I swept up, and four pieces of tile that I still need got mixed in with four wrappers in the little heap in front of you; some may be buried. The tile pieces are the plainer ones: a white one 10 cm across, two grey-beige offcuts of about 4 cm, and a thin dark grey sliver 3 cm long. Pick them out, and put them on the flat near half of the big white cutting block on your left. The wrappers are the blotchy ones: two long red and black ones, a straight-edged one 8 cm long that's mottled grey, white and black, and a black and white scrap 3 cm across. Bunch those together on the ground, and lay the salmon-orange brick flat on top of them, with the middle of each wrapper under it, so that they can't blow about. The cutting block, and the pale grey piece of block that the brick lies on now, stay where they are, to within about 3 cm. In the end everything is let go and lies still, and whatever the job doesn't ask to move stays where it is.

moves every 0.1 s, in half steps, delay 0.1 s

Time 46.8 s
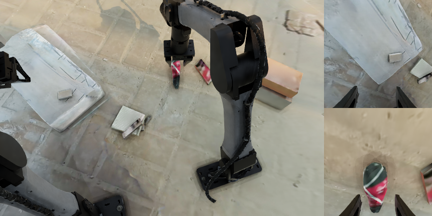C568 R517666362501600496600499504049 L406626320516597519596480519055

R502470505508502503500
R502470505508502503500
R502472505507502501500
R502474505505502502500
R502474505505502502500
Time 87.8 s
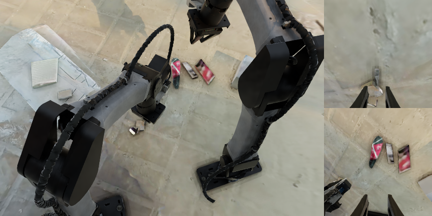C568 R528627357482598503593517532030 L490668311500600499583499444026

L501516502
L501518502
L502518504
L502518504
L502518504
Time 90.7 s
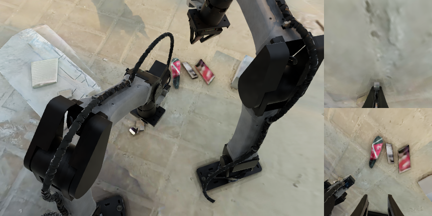C568 R528627357482598503593517532030 L490673310500600498583499444005

L489392509505482498496
L478390505502476499496
L479424497498480501496
R487506486499494498509 L453442497496478502496
R474512472501488497509 L430454497496478502496
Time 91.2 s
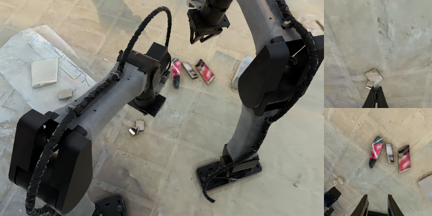C568 R528627357482598503593517532031 L489656312501600501586499449005

R466516459500484496505 L414446504498476501496
R469512466501484497500 L433450507503482501496
R464512464505482496500 L435452508504484500495
R459518457504478494500 L429458508504486500496
R451526445503472492500 L415458510503484501496
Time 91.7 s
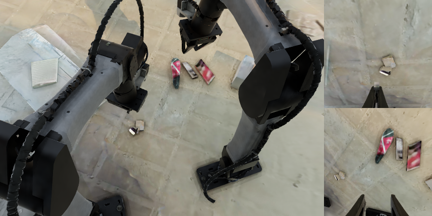C568 R523629350482598499591517539038 L478650312501600498591499459005

R457518458504476494500 L426462512504486500496
R459520459506476493500 L429466513504486500496
R459522457506476493500 L425470510504488500496
R454526446505472491500 L413470511504484500495
R459520457504476494500 L426474512504486500495
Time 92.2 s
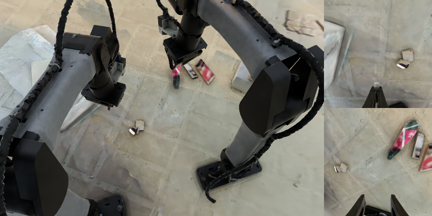C568 R514633339486599496584514553038 L463647313501600497595499469005

R459520459506478495500 L428476511504488500495
R458522456506476495500 L424480513504488500495
R454526446506474493500 L411484512504486500495
R460520457506478493500 L424486513505488502495
R461522458506480493500 L426492512503488501495
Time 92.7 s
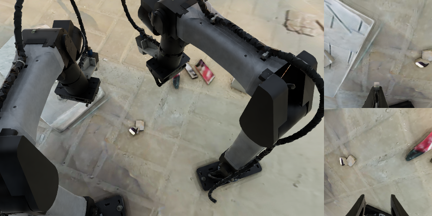C568 R503637328489599494572512568038 L447644314501600498598498480005

R460524455506480493500 L424494513503488501495
R454528446506476493500 L410496515501486502495
R461522454506480495500 L422502512500488500495
R460524457506480495500 L424506511498490501495
R458526456506480495500 L424506511498490501495
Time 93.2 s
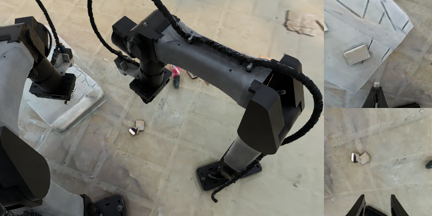C568 R493641316493600494559509581038 L431643316501600500600499490006

R453530449506478493500 L409506513498488501495
R461530458506482493500 L424504511498488501495
R464542459505480491500 L443518506498488501495
R462558460504478489500 L460532505498488501495
R460566457505476487500 L465540505498486501495
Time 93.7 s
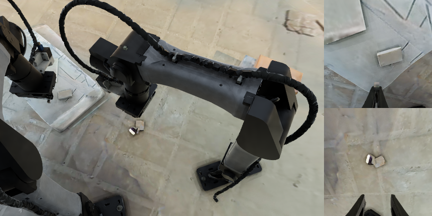C568 R484643307493600496546506589038 L418644317501600500600499498005

R469584466505470487500 L469554505498488501495
R482596484508468488500 L477564502498490501495
R494580501507476490500 L484552503500492500495
R495572509506482493500 L485534507501494502495
R495564509507486497500 L484518509503494501495
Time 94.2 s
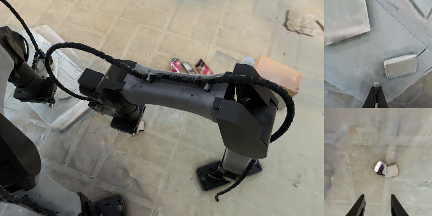C568 R480654300499600496532504595038 L417651317502600499600498500006

R496552506505490498500 L485514507501494502517
R500542504504492494500 L487514501500494500517
R500528504502494495500 L487514501498494501514
R502524504502496495500 L488514499498494501500
R504522500501496493500 L488514499498494501500
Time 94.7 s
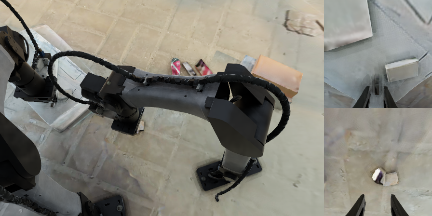C568 R478660301498600498528502596038 L416651318501600501600499500021

R506522499501496493500 L488514499498492501500
R506522499501496493500 L488498499498494501500
R507522501501496493500 L488484499497494499500
R506522499501496493500 L488474499497494499500
R508522498501496493500 L487474500498494501500
R508522498501496493500 L488480497498494501500
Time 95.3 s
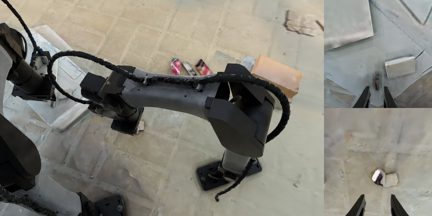C568 R478660301497600498528502596038 L416649318501600501600499500022

R508522498501496493500 L490484493496494500500
R508522498500496491500 L489482496497494499500
R508522498500496491500 L487478500498494501500
R509520500501496493500 L488482499498494501500
R506518499501498493500 L488482499498494501500
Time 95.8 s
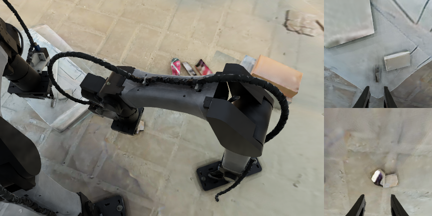C568 R478660301498600498528502596038 L416645318501600500600499500022

R506516499501498493500 L488490497498494501500
R506516499502498495500 L488494499498494501500
R506514499502498495500 L488498499498494501500
R506516499501498493500 L487500500498494501500
R506514499501498493500 L486500502500494500500
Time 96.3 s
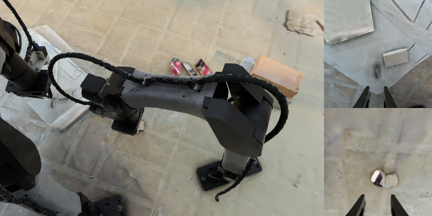C568 R478661302498600499528502596038 L416643317501600500600499501022

R504514498502498495500 L486500502501494502500
R504514498 L486500502501494502500
R504514498 L486500504501494502500
R505514498500498496500 L486500504501494502500
R505514498499498494500 L486500502501494502500
R505514498499498494500 L486500504501494502500
R505512498499498494500 L486500504501494502500
R504512498 L486500504501494502500
R504512498 L486500502501494502500
R502512499 L486500504501494502500
R502512499 L486500504501494502500
R502512499 L488500503
R502512499 L488500503
R502512499 L488500503
R502510499 L488500503
R500506500 L488500503
L488500503
L490500502
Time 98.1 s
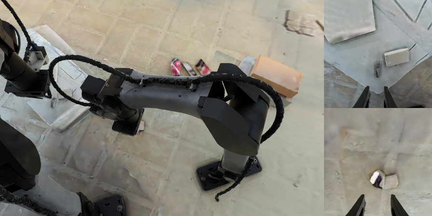C568 R479662302500600499527501596038 L416643317501600500600499502022

L495502502
L496504502
L498504501
L498504501
R500502500501484502500
R500506500501468502500
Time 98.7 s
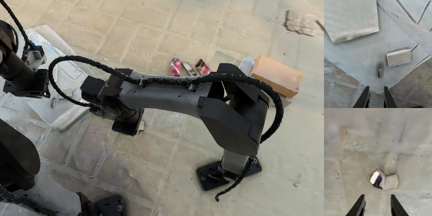C568 R479662301501600499526501597038 L415643317501600500600499503022

R499508498501454502500
R501510497500446500500
R503512497499444498500
R505514496499442498500
R505516496499442498500
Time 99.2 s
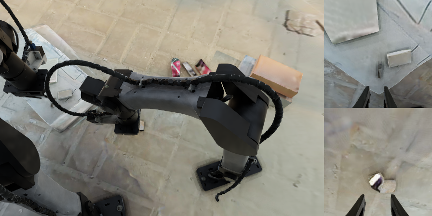C568 R478663302499600500499500600038 L415643318501600500600499503022

R506516495499440498500
R505516496499444498500
R505518496499446498500
R506522495499462498500
R506524495497476499500
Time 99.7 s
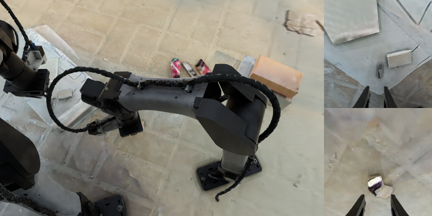C568 R477665302500600501467499594038 L415643318501600500600499503022

R506524495497488499500
R505522496497494499500
R505522496
R505522496
R505524496
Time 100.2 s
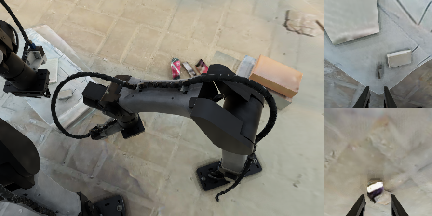C568 R477668301500600501460499591038 L415643318501600500600499503022

R505524496
R506522495
R505522496
R505524496
R505522496
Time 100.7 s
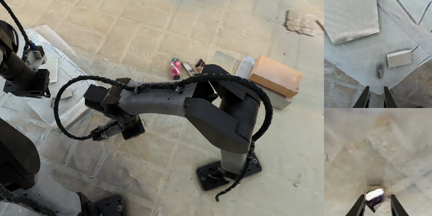C568 R477672302500600501459499591038 L415643318501600500600499503022

R506522495
R506520495
R505522496
R506522495
R506524495
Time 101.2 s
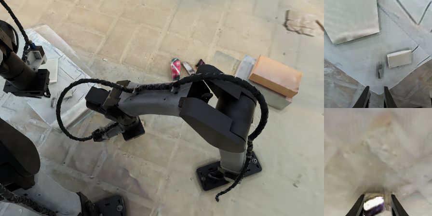C568 R477674302500600501459499591038 L415643318501600500600499503022

R500500500500500500500
hold
R500498500
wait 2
R497496499
R496496500501500502462
R496496500501500502462
R498496501501500502475
R498496501498500501476
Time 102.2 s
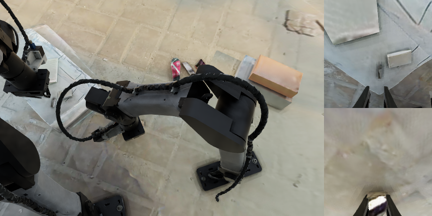C568 R477674302500600501459499591025 L415643318501600500600499503022

R498496501498500501477
R498496501
R498472501
R500448500
R510424507498504501490
R524408513498506501490
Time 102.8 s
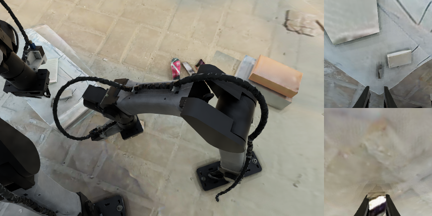C568 R476671302499600502458498591023 L415643318501600500600499503022

R530408513497506499490
R547426531498506501490
R564452543497506499490
R579470552497506497490
R584482554497504497490 L521502497500500500519
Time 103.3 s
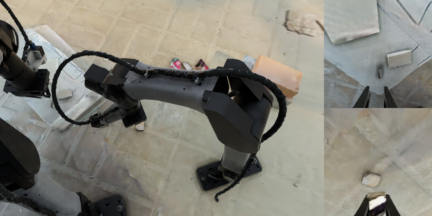C568 R480660309498600502462497593023 L415643318501600500600499503022

R581486551 L541504492500502500519
R577488548497498499490 L557504489500502500511
R573488550497498499490 L575494492
R573488548 L585482494510502502500
R570488547496498502490 L589482492511502504500
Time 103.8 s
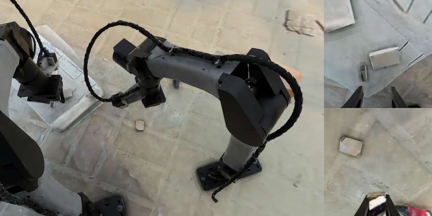C568 R494659323500600502467499594023 L423648315502600495600498502041

R553488529 L564482495510500502500
R552488527496498502490 L564488495510498502500
R554488531 L570490494510498502500
R563488542496500502490 L583492489509498500500
R550488532 L568486495509500500500
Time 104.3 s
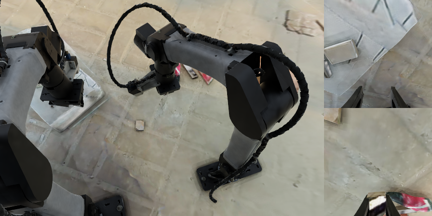C568 R505659333501600501468499595023 L438648313501600496600499499041

R544488535 L566486494509498500500
R546492538496498502490 L569490493509496500500
R557496547 L584494486507498501500
R549500535 L568490491509498500500
R545510530494500501490 L567490492508496498500
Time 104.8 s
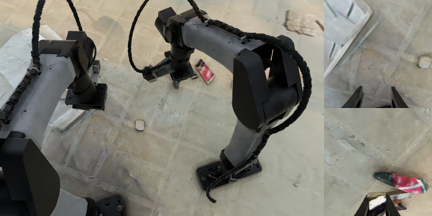C568 R514658343500600503470497595023 L452649311500600496600499497041

R544516528494500501490 L569490493508496498500
R549524539494502501490 L583492489508498498500
R542518534 L570490490508500498500
R521526521 L568494489508496498500
R502534505 L569496488507494497500
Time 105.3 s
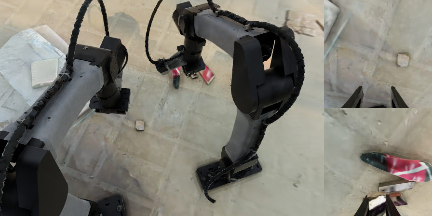C568 R525662351501600500473501596023 L468651308500600497600500495041

R497546499 L582500487507496497500
R499544494 L566498490505498498500
R498546492 L549524493
R498542495 L538550496504498498500
R499538494 L531558497
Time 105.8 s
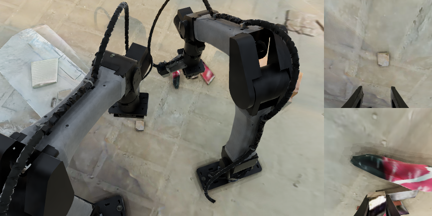C568 R526668353501600501472499596024 L480653306501600499600499495041

R500528491 L527558501
R498516492 L519550509
R500508491496502502514 L511530510505500498500
R501508488496502502513 L510516508
R501508488495502502512 L509502509
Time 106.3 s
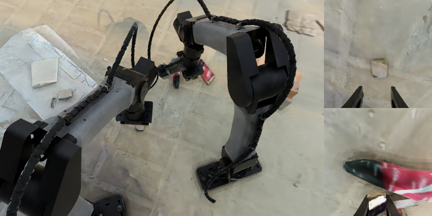C568 R525671353501600502472499596030 L482663305500600498600500495041

R500508487495502502500 L509500505
R500508487495502502500 L507500501
R500508487495502502500 L506500499
R502492486495502502500 L506500499
R502480486495502502500 L504500498
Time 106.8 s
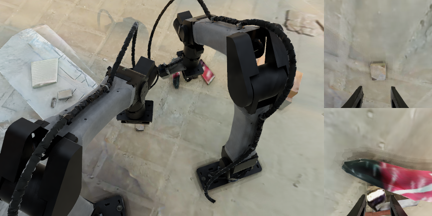C568 R525671353501600502472498596036 L483663306501600499600499495041

R500470487495502502500 L504500498
R499466487 L505500498
R499462489 L505500498
R500464487 L505500498
R500462487 L505500498
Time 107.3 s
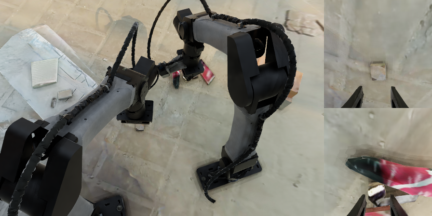C568 R525670353501600501472500596036 L483663306501600499600499495041

R500460487 L505500498
R499456489 L504500498
R499456489
R498460492
R499468489
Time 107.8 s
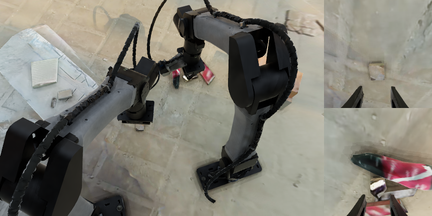C568 R526666353501600499472501596036 L483663306501600499600499495041

R499472489
R499474489
R499474489
R498474492
R498474492
R498474492
R498474492
R498474492
R498474492
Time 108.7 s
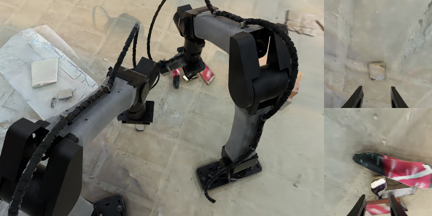C568 R526666353502600499472501596036 L483663305501600499600499495041

R498478492
R498486495
R498496496
hold
hold
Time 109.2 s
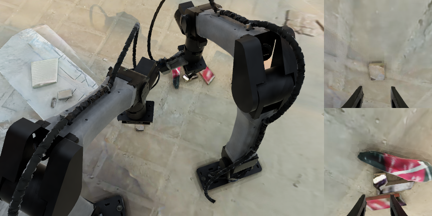C568 R525662352500600500472500596036 L483663305501600499600499495041

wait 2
L500504500500496500500
L500510500500492500500
L500512500500492500500
L500514500500492500500
L501518502500492500500
L501516502500492500500
